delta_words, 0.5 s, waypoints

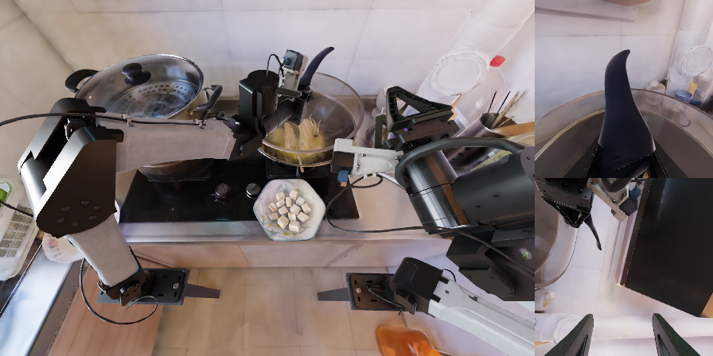R 192 208 262, -17 -14 98, -22 -96 -18, 61. L 90 308 458, 62 8 78, 78 -2 -62, 40. Camera 569, -1 85 53, 100 1 0

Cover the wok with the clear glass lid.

R tipaway 0 close 1 L right 1 down 34 near 4 tipnear 2 cw 1 tipleft 3 close 40
